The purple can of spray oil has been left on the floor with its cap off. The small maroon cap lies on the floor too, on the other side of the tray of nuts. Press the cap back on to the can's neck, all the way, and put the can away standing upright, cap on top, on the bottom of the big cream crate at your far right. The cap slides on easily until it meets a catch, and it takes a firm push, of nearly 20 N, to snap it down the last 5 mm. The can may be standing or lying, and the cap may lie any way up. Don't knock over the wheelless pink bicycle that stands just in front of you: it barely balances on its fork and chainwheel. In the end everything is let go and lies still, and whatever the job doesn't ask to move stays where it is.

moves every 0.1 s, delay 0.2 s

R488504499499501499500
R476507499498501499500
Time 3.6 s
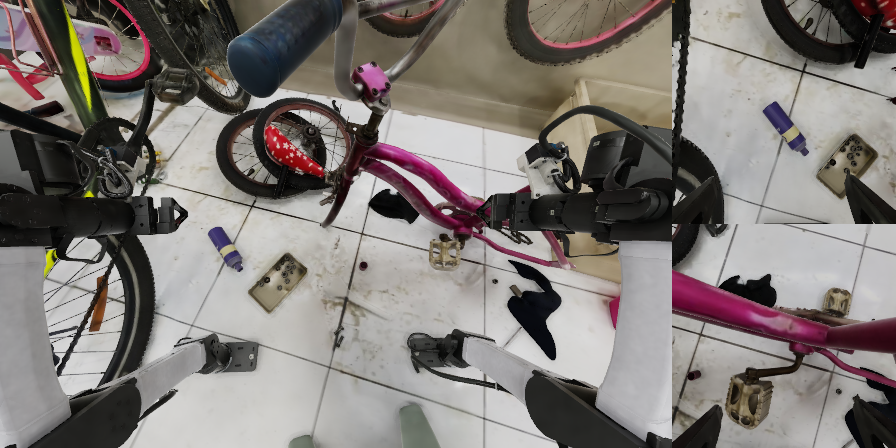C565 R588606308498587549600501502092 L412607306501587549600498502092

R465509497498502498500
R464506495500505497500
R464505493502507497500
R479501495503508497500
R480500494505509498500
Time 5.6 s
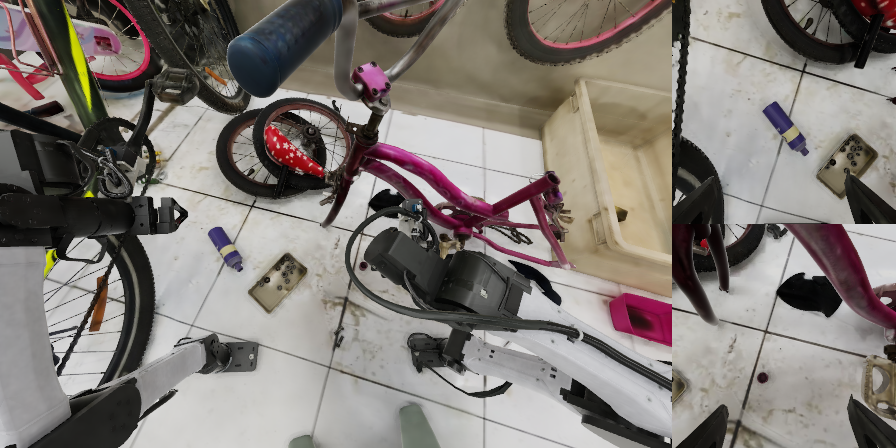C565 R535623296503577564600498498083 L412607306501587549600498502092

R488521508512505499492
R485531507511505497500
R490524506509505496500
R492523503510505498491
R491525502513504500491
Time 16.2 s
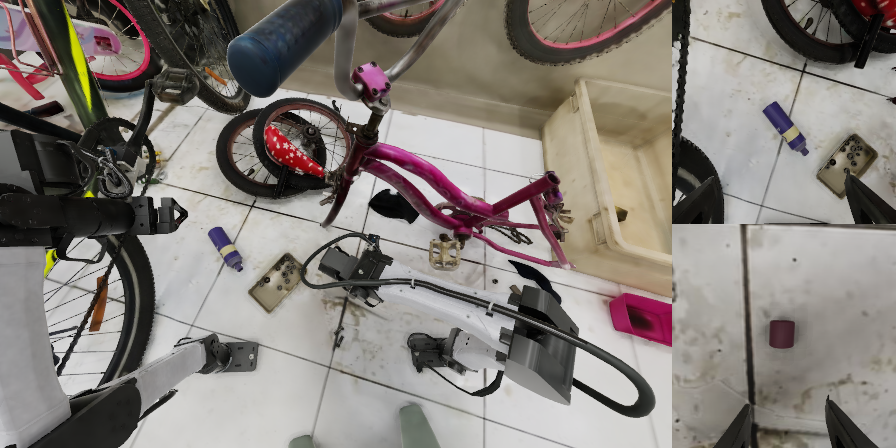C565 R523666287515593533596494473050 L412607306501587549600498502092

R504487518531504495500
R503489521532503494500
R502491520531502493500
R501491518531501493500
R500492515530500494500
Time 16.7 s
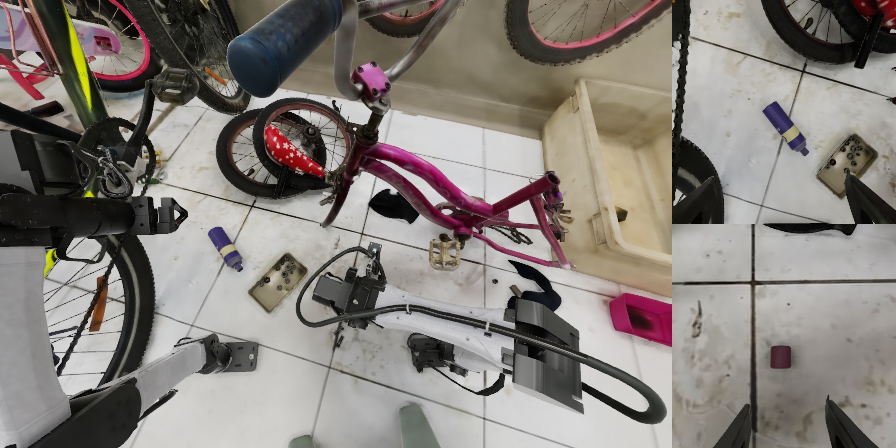C565 R524664291523576561595496469050 L412607306501587549600498502092

R500493512529500494500
R500494509524500496500
R499495506520500498500
R498496504517499499500
R497498502515499499500
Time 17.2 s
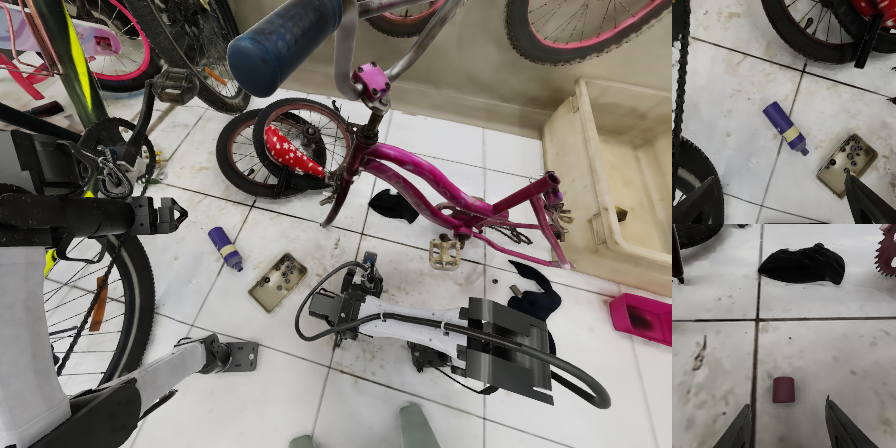C565 R525665294529554579595496469050 L412607306501587549600498502092

R498496501512499499500
R497494500509499501500
R496493500507499502500
R496494499505499502500
R497495499505499501500
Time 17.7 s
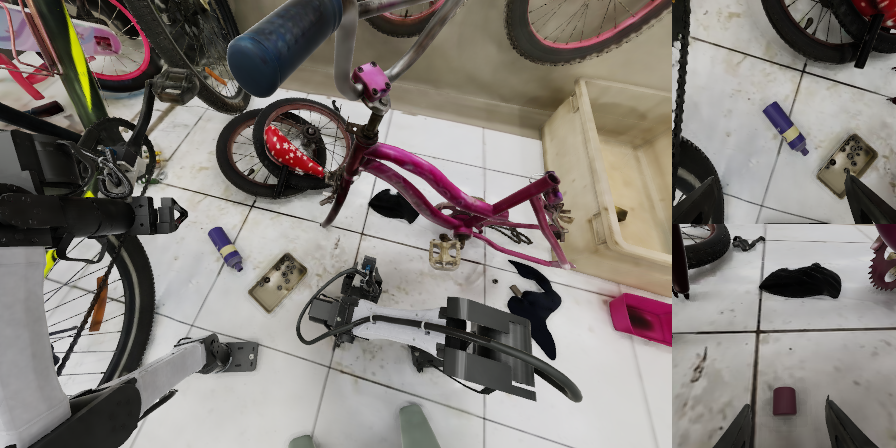C565 R525666295530546584595496468050 L412607306501587549600498502092

R496496499504499501500
R496496499504499501500
R496496499504499501500
R496495499504499501500
R496495499504498501500
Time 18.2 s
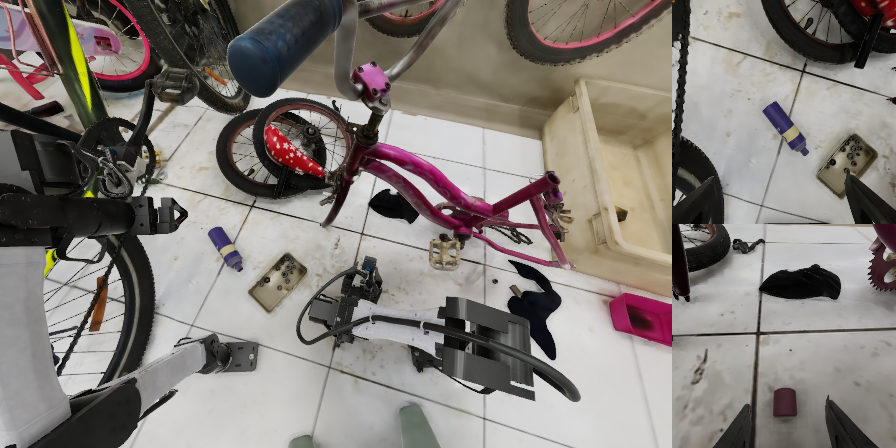C565 R525666295530545584595497468050 L412607306501587549600498502092

R496495499504498502500
R496495499504498501500
R497494499504498501500
R496494499504498501500
R496494499504498501500
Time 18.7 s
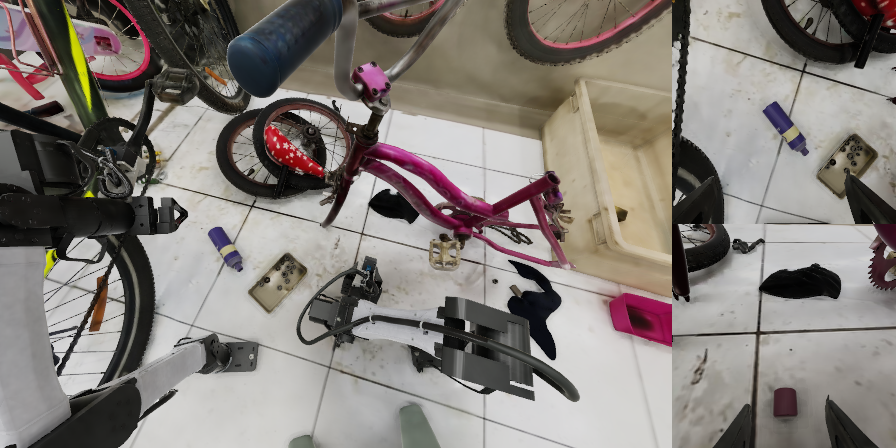C565 R525666295530545584595498468050 L412607306501587549600498502092

R498500501504499501500
R500506504504499501500
R504516507503499499500
R509522510502498497500
R511523510502499495500
R511520508501499493500
R506515505501499494500
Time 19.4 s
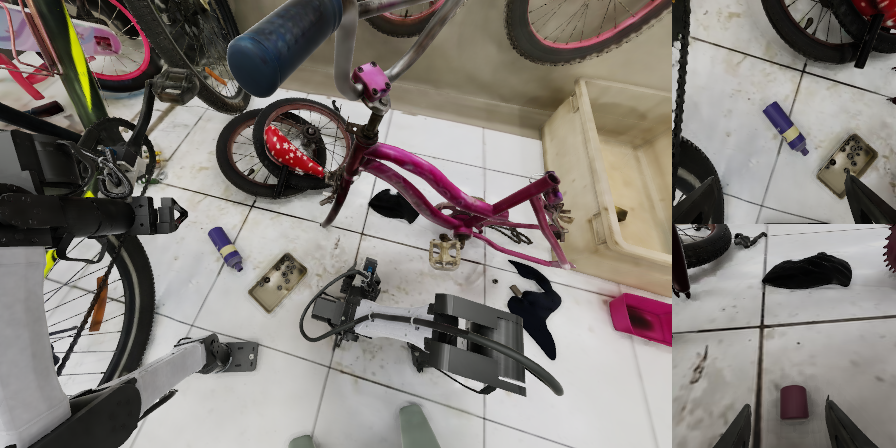C565 R526674298527545585595504468050 L412607306501587549600498502092

R504510503502499496500
R503504502502499497491
R503501502502499497491
R502499502503500498491
R502498502503500498495
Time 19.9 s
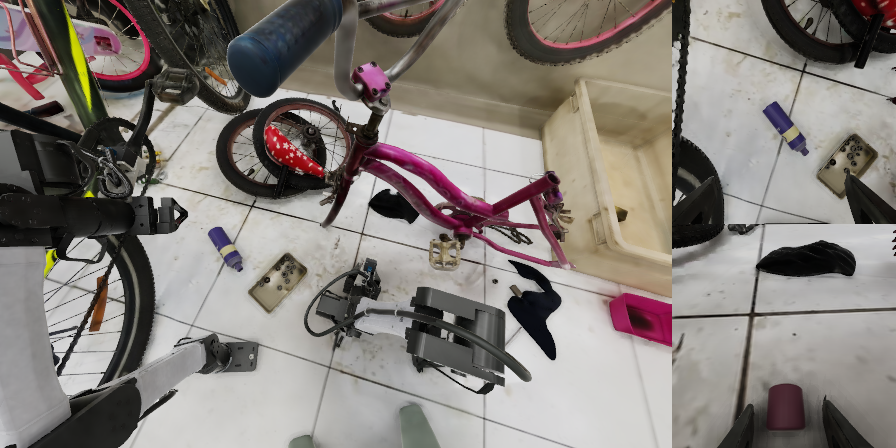C565 R527680298527545585595500469044 L412607306501587549600498502092

R502497502503500498500
R501496502
R501496502
R501496502
R501496502503500499463
R501496502503500499463
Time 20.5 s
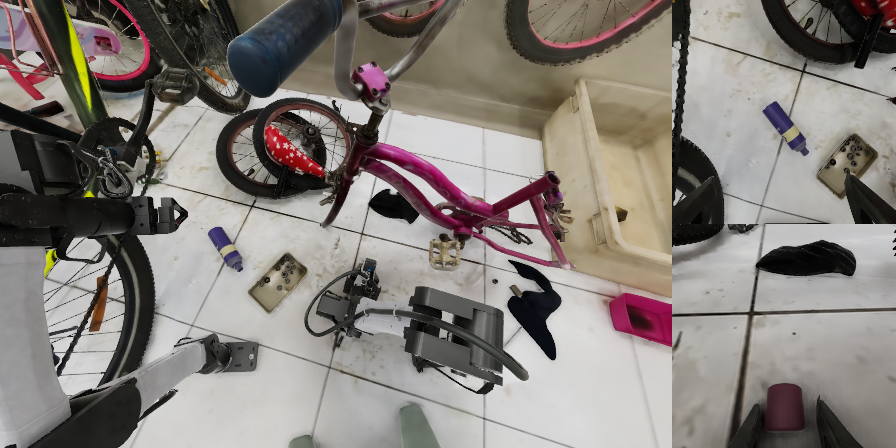C565 R527680298528545585595499470038 L412607306501587549600498502092

R501497502502500499477
R501497502502500499477
R501497502502500499477
R501490502498500500490
R501482502494499500490
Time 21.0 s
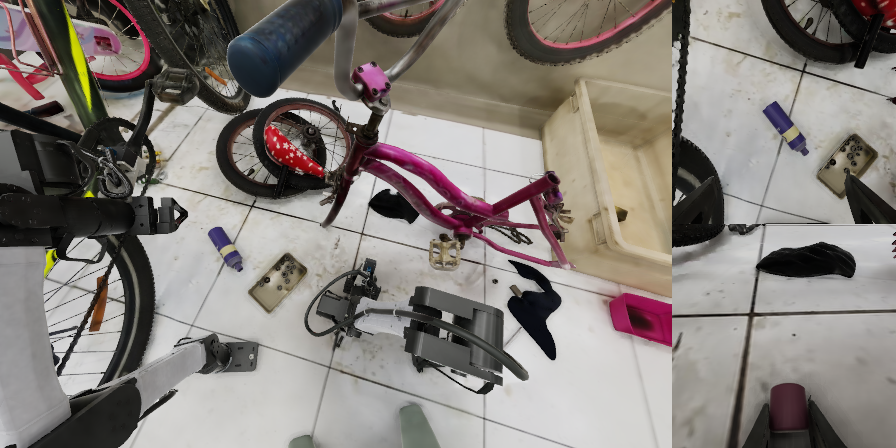C565 R527680299528544585595499470025 L412607306501587549600498502092

R500480503487499501490
R496481504481499503490
R493491504477499504490
R491499504474498504490
R491502501473497505490
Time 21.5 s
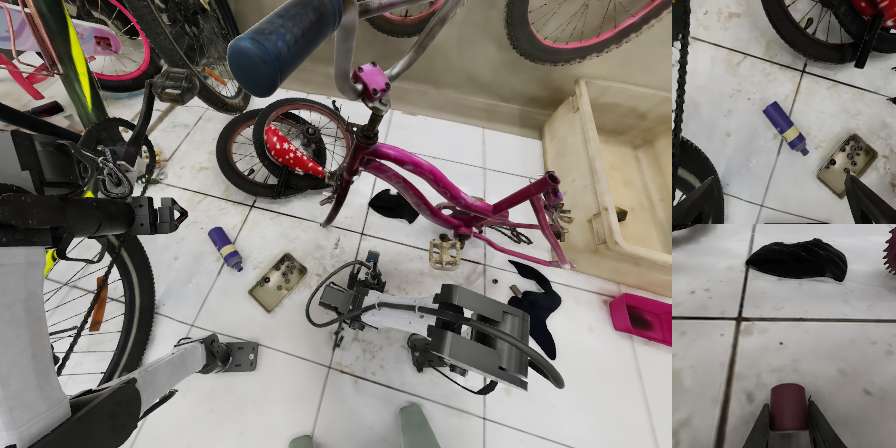C565 R530676300531554578595490469025 L412607306501587549600498502092

R490502500472496506490
R488498499472495508490
R486496498473495510490
R484492497474494512490
R483491495474493514490
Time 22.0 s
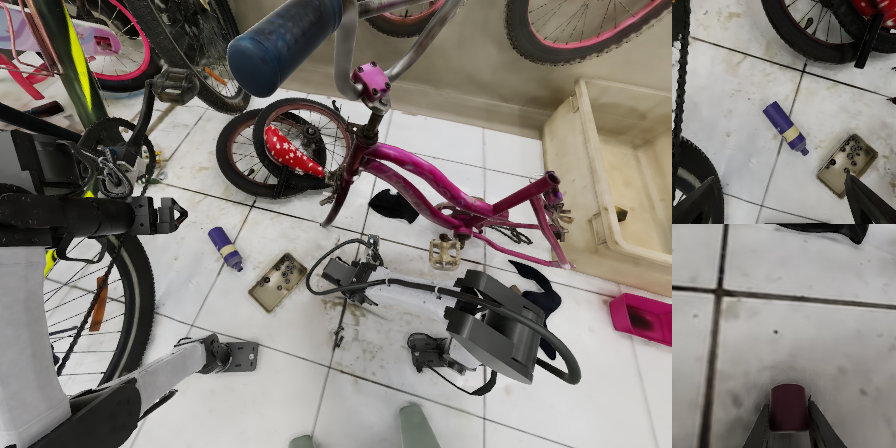C565 R532679301532580551594479474025 L412607306501587549600498502092

R482488494474492516490
R481485493474491518490
R480482494476491520490
R478479495479491521490
R479483496483492519490
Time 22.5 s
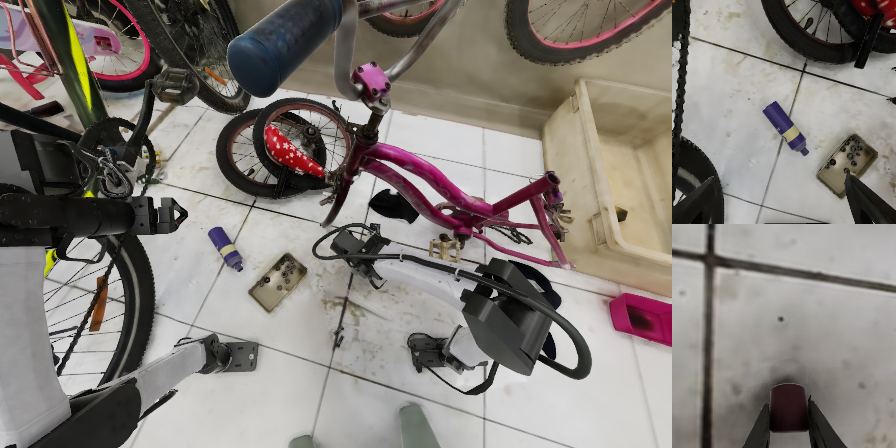C565 R532678300520596521597483484025 L412607306501587549600498502092

R480488497487493517490
R483496498490494513490
R486502498491495510490
R488505499493496507490
R489505500494497506490
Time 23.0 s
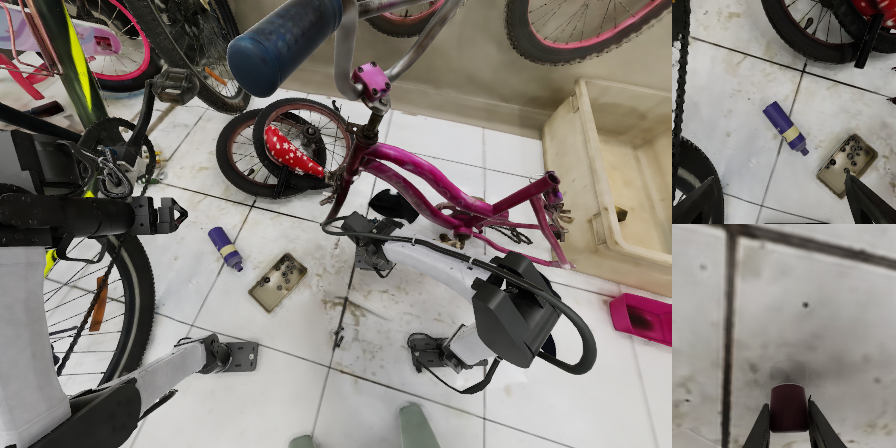C565 R529678299506600504600495492025 L412607306501587549600498502092

R489500501497498506490
R490500502497499505490
R490500501498499504527
R490500501498499504527
R490500501499500504521
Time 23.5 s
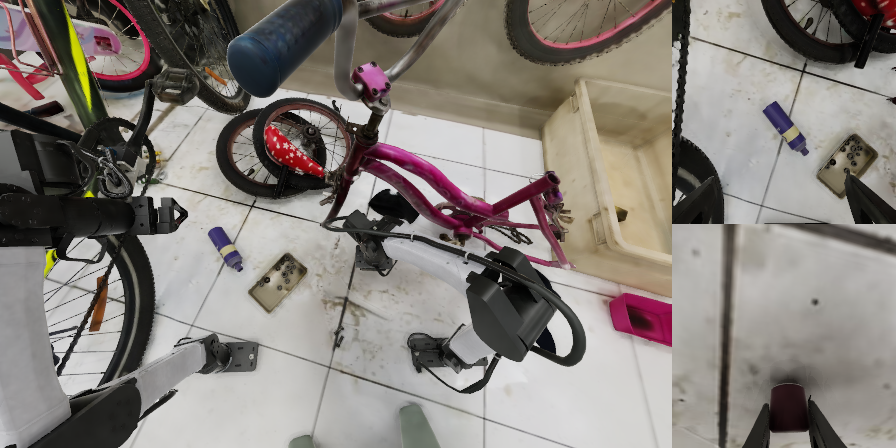C565 R529679298504600501600496494027 L412607306501587549600498502092

R490496503500500504500
R491496503500500504500
R491496503500500504500
R491487503503499504500
R491479503505498504500
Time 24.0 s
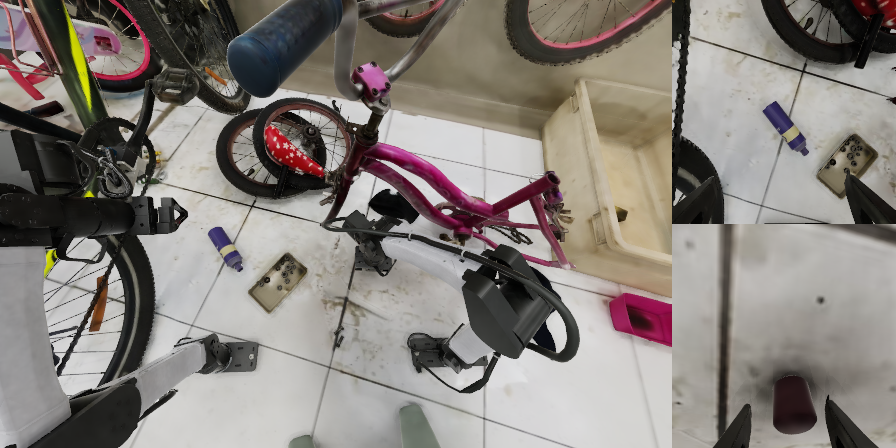C565 R529680298504600499600496494050 L412607306501587549600498502092

R491471503511495504500 L502512502499496501500
R491464504518493504500 L505524505498492501500
R492467501520491503500 L507537503497487501500
R495477499519491502500 L508540500498483502500
R498484498517493500500 L507540498499481502500
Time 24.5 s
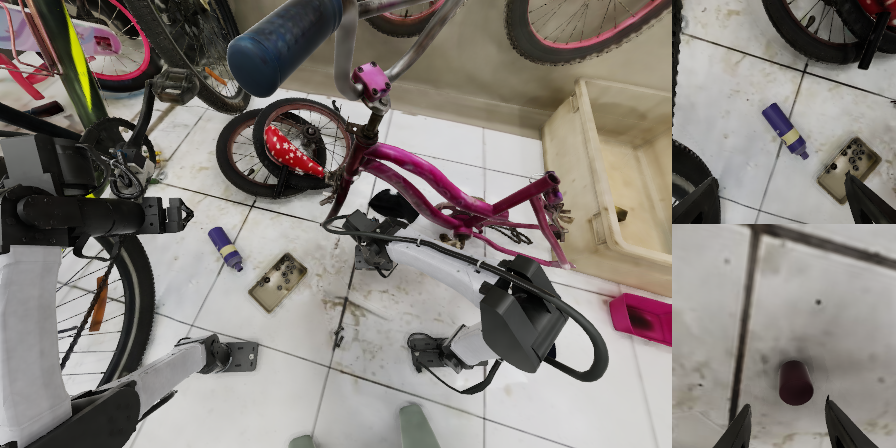C565 R528674299501600509600499497050 L413612308499588548600498504092

R499487498512495499500 L503527497500484502500
R498485500513495500500 L501528495501483502500
R498484500515495501500 L503531495503482503500
R498482498516494502500 L506538493503481503500
R498483499513495502500 L502529494502484503500
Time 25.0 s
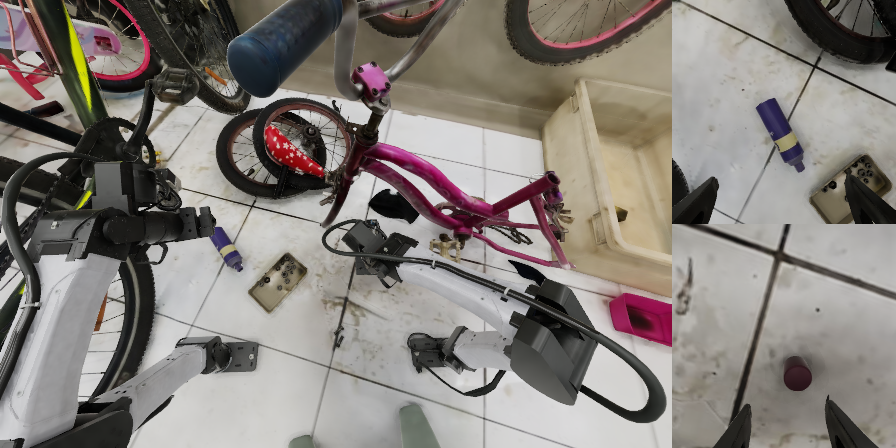C565 R527670298500596527600499505050 L417628309490588546598501520092

R498484499514495502500 L500529491504483503500
R498484498515495502500 L501531491507482504500
R498482496517495502500 L503537487508481504500
R499483498513496501500 L499527489506484503500
R500487499513496501500 L496525489507484503500
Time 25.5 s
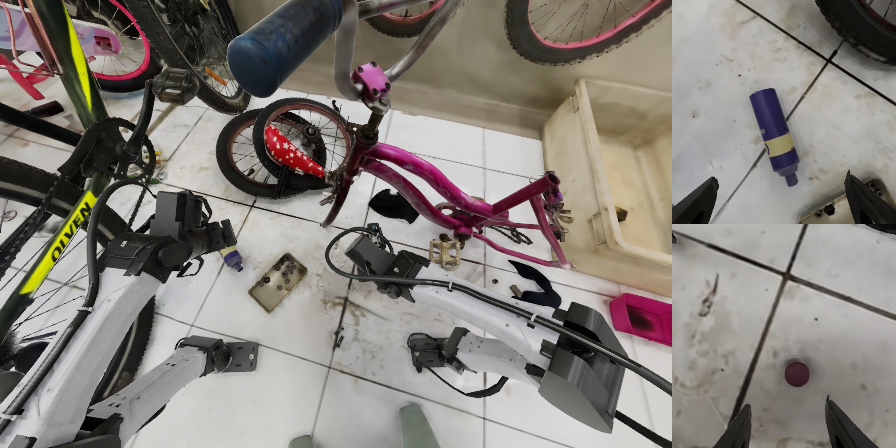C565 R527666298496590543599500510050 L422643307480586547594503535092

R499490500513497502500 L496523492509484503500
R499490498513496502500 L497525490507485503500
R499490498512497502500 L496521492506486503500
R499490498510497501500 L495515494506488502500
R499493498508497501500 L495513495505490502500
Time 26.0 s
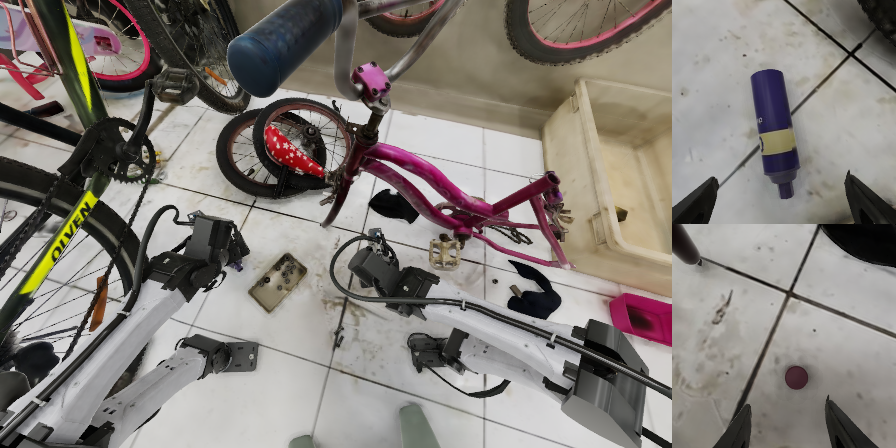C565 R527664297492582557599500514050 L423656303469581549586502551092

R498494499507498501500 L495513496504491502500
R498496498507498502500 L496512497503493503500
R497496498506498502500 L496512497502494503500
R498496498506497501500 L497511496501494503500
R497495499506497502500 L497511496501494502500
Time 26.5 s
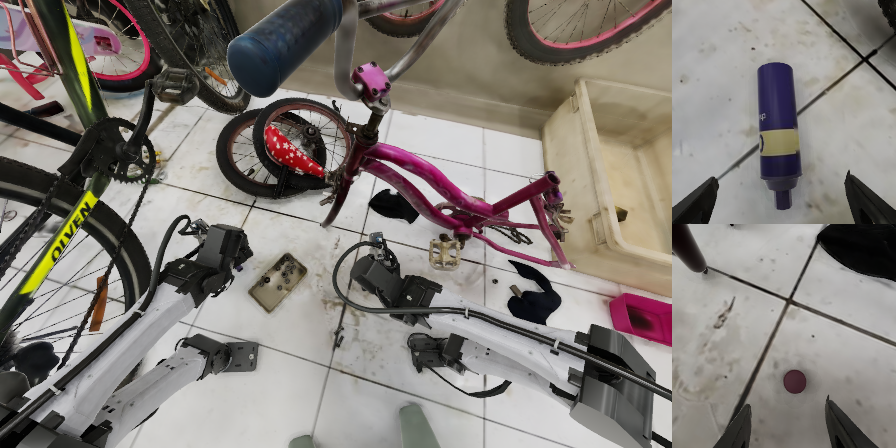C565 R528665297491578562599499516050 L423660303464579550582500558092

R497495498506497502500 L497510497502494502500
R497494498504498501500 L496507497502496502500
R497493498503498501500 L497505497501497502500
R496492498503499502500 L497503497500498502500
R496493498503498502500 L497502498
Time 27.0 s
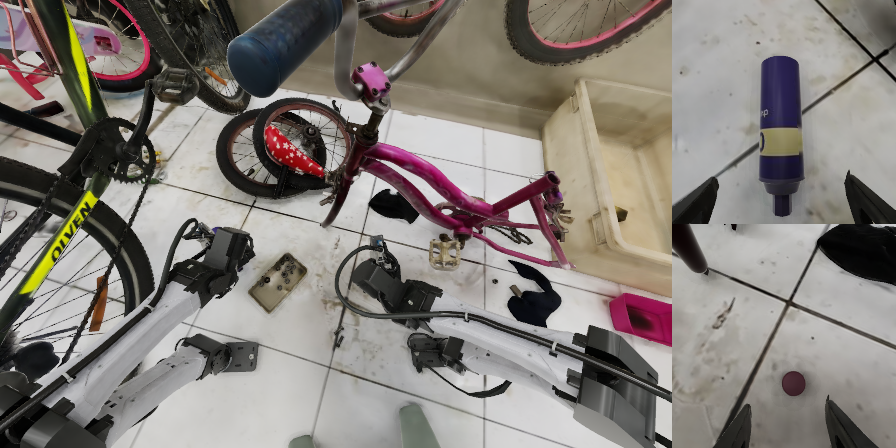C565 R528665297490576565599498517050 L422663302462578550579500561092

R496493498502498502500 L497502498
R496493498502499502500 L498502498
R496493498502499502500 L498502498
R496492498502499502500 L497502498
R496492498502499502500 L497502498
R496493498502499502500 L498502498
R495493498502499502500 L498502498
R495493498502499502500 L497502498
R496493498502499502500 L498502498
R499499504502499502500 L498502498
R502506510502499502500 L497502498
R505518513 L496510500500498502500
R508530513 L495518502500498503500
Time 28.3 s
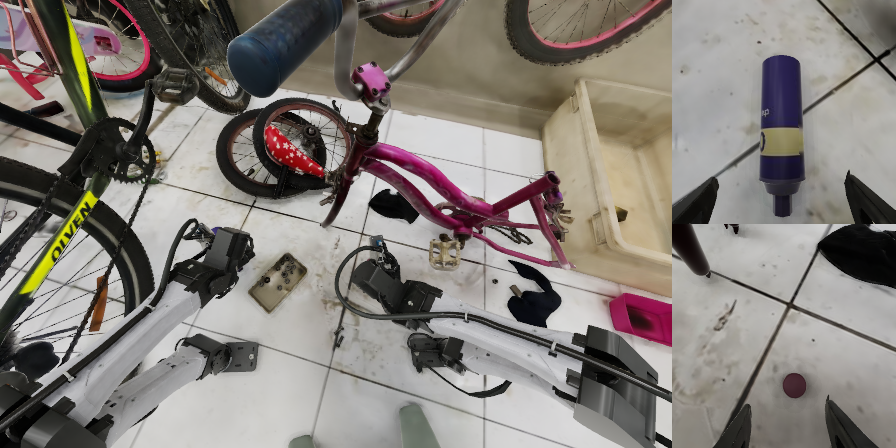C565 R528665299489573567599500517050 L422663302462578549579499562092

R506532505497497499500 L493528503499497503500
R502529499497496499500 L491533502498496503500
R498520497498496500500 L490531501498497503500
R498516497498497500500 L489527498498497503500
R498509498499498501491 L490519497498498503493
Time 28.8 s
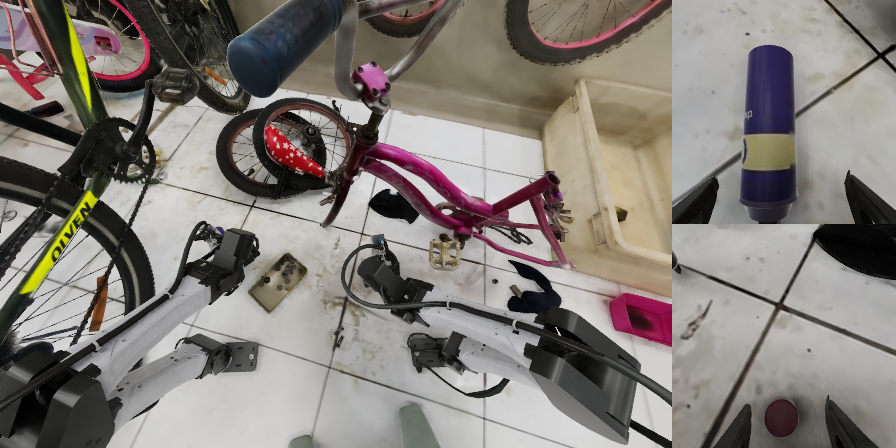C565 R531676303489573567599499517050 L423672306462577550578498563092

R498506498499498501491 L491514496498498503493
R497502498499499502491 L492509496498499503490
R497501498499499502495 L493506496498499503493
R497500499499499502461 L493504496498499503460
R497501499499499502463 L493504496499499503460
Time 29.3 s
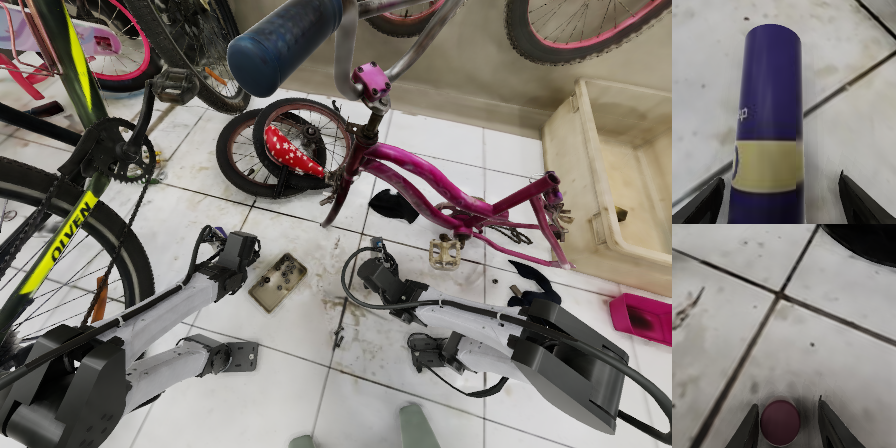C565 R531679302490574567598498518039 L422676306461577550577498564081

R497500499499499502476 L494503496499499502460
R497500499499499502476 L494503496499499502460
R497500499499499502476 L494503496499499502460
R497500499 L494503496499499503460
R492489499 L494491496
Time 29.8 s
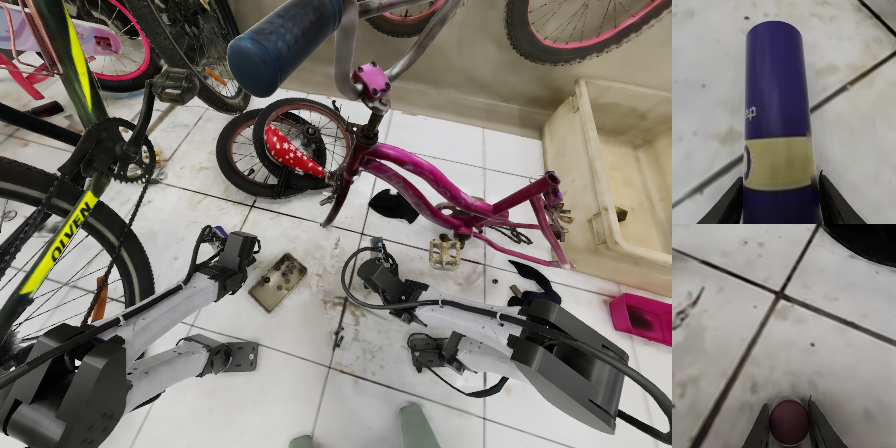C565 R531679302490574567598498518025 L422677306461577550577498564052

R487477500 L494479497
R481456500499497503490 L501461500500499499490
R473436504502496506490 L509446508505499495490
R472428505503492509490 L522444515510499489490
R478432502503488508490 L530452514511498485490
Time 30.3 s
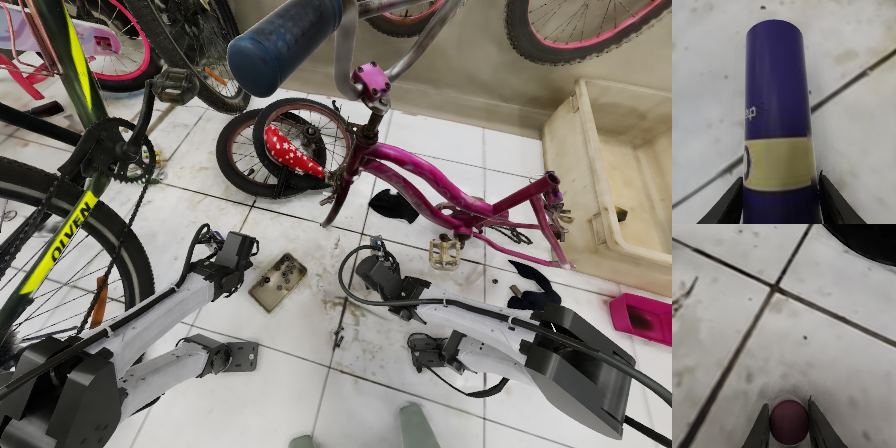C565 R531672301493578563598493519025 L421671301460582541577506563052

R486446498501487505490 L532465509508498485490
R492448496501483504490 L535469504506498482490
R497448496501481504490 L538468502505497480490
R498449495502480505490 L538468501506497481490
R500448493504479505490 L539467499505496480490
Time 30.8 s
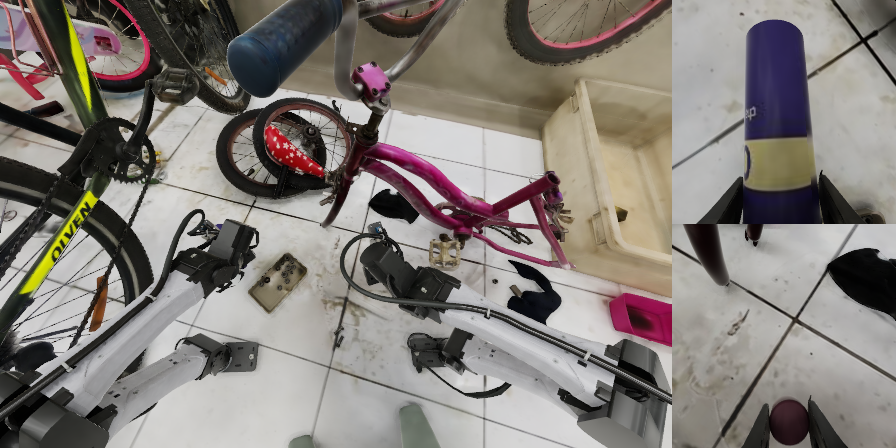C565 R529653300482578559594497533025 L432660301475587543577491563052

R504449489504478504490 L538467494503496480490
R505450489504479504490 L536467493502495480490
R508450490504481505490 L535466491502495480490
R512452489504482504490 L535466487500495480490
R515453488504483504490 L535465485499496480490
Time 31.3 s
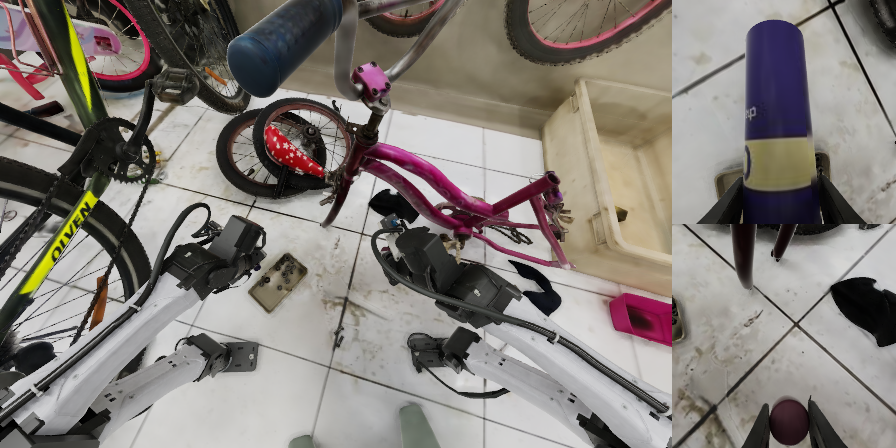C565 R535638298469578555586499551025 L445652297492592539572478566052

R511456488505485505490 L534464482498495480490
R508461489505486505490 L533463478497495480490
R506466489504488504490 L531464477496495481490
R501473492504490504490 L532465476494495480490
R496479494504492504490 L533466475491495480490
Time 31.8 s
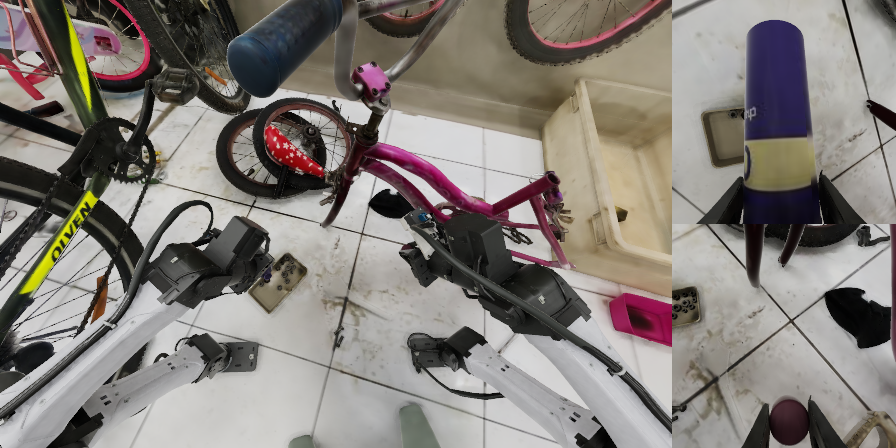C565 R543627294462578550580500560025 L457642287509595531564471571052

R494484495504494504490 L528472479492495482490
R495485495503496503490 L533480486490495482490
R497485496503497503490 L539488491486495481490
R497485497503498503490 L545495496483496480490
R497485497503498503490 L549499499481496479490
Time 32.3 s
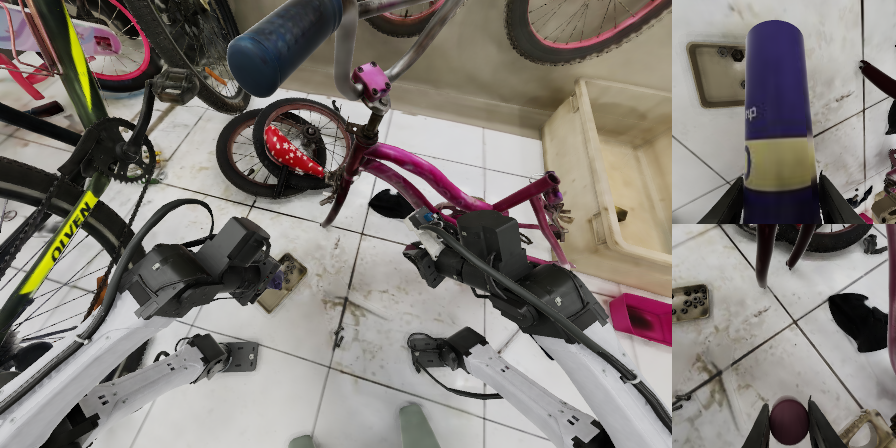C565 R543625294459577549577500564025 L466636281525595521555469577052

R497485497503498503490 L548499501480496479490
R497485497503498503490 L547497502479496479490
R497485497503498503490 L545495504479496478490
R497485497503498503490 L544494505479496478490
R497485497503498503490 L542492505478496478490
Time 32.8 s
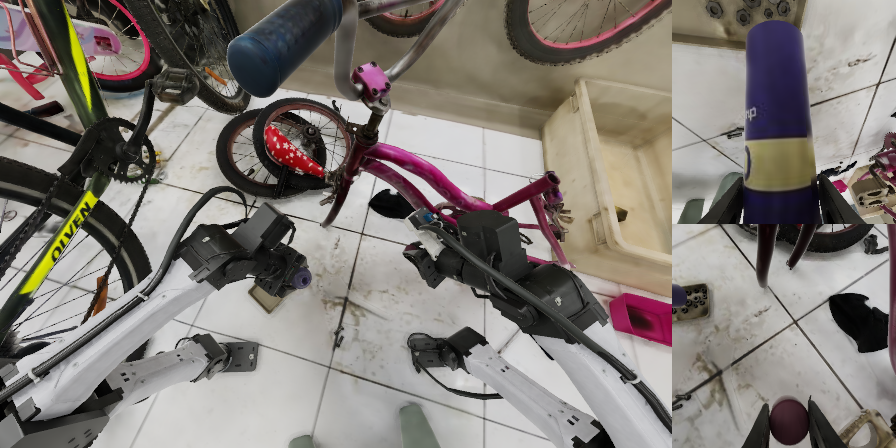C565 R543625294459577549577500564025 L484642282545589497545480587052

R497488497503498503490 L540491505477496478490
R498494498 L536492505478496479490
R499498499 L533493505479497480490
L525497502484498484490
L517501500488499488490
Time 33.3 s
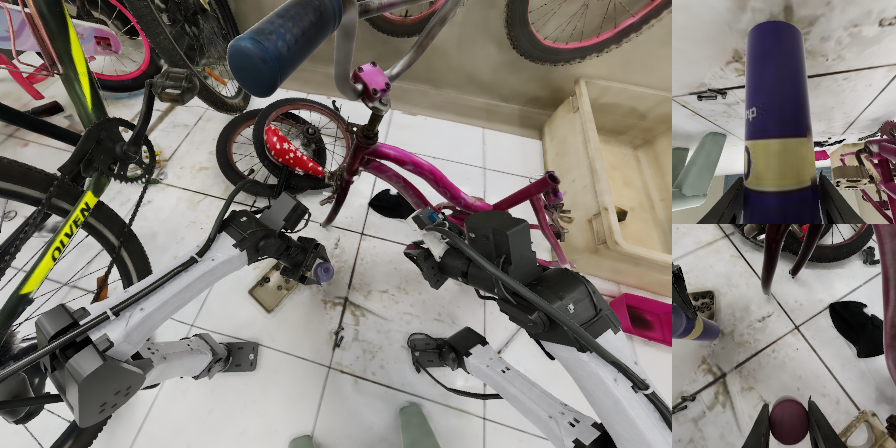C565 R543622293456574551576500565025 L496646285561577480538493592052

L510503497491499491490
L505507495491499494490
L502505495492499496490
L502503496493499496490
L502503497495500496490
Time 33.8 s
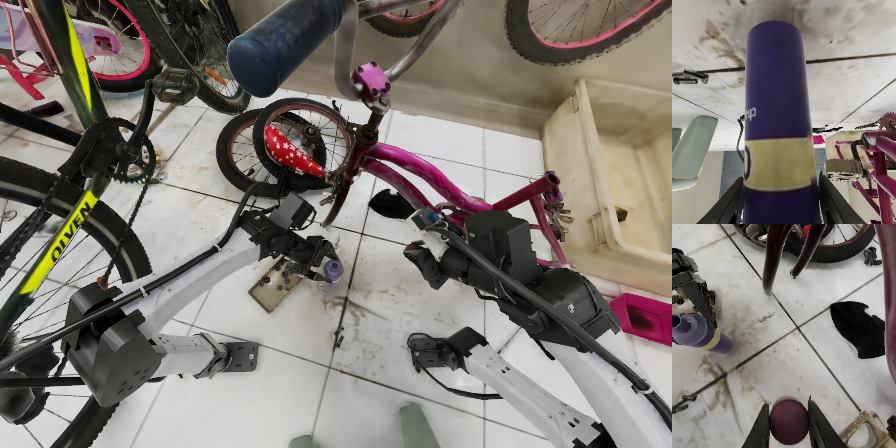C565 R542622293456574550575500566025 L501649286568569475537498593052

L501505497495500496490
L501506496495500497490
L501506497495500497490
L501503497496500497490
L501501497496500497490
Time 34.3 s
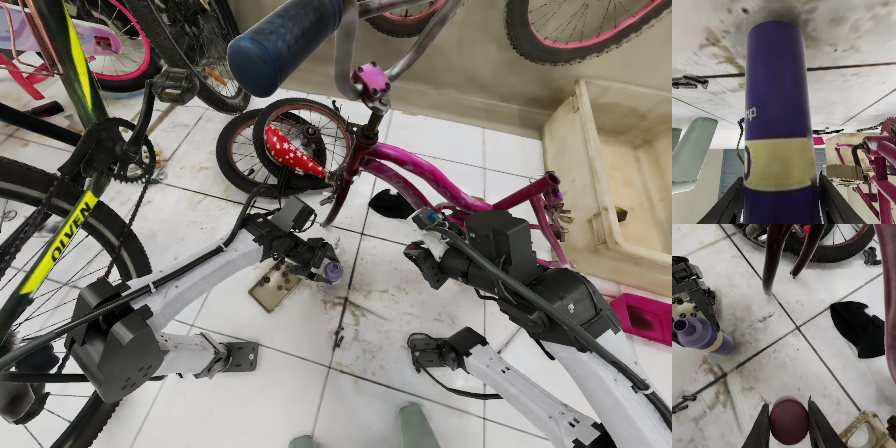C565 R542622293456574550575500566025 L501652286568568475536498593052

L501498497496500496490
L501498497496500496490
L501497497496500496490
L501497497496500496490
L501496497496500496490
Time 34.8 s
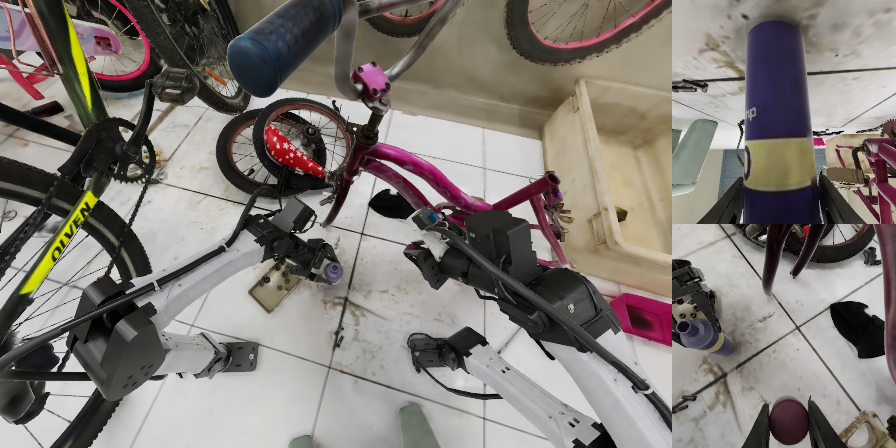C565 R542622293456574550575500566025 L501653286568568474536498593052

L502496497496500496490
L502496497496500496490
L502496497496500496490
L501497497496500496490
L501497497496500496490
L501497497496500497490
L501497498497500498490
L501497498497500498490
L501497498497500498490
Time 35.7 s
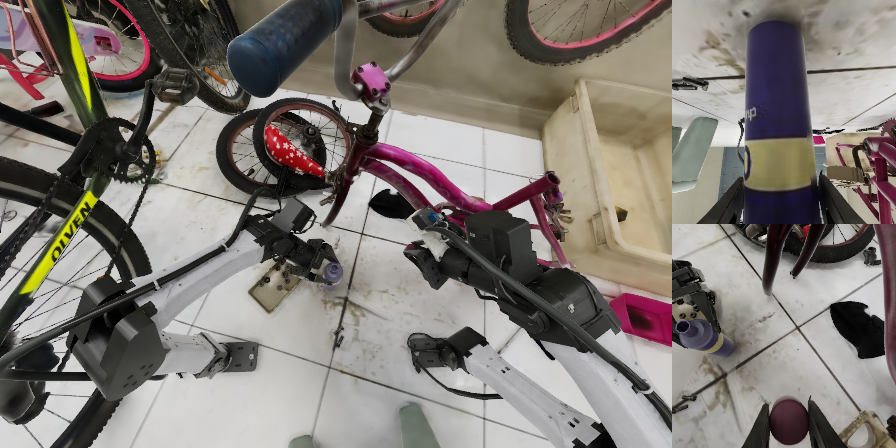C565 R542622293456574550575500566025 L501653286569567474536499593052

L501501498498500497490
L501504498498500495490
L501507497498500495490
L500508497498500494490
L499508496498500497490
L497508496497499499490
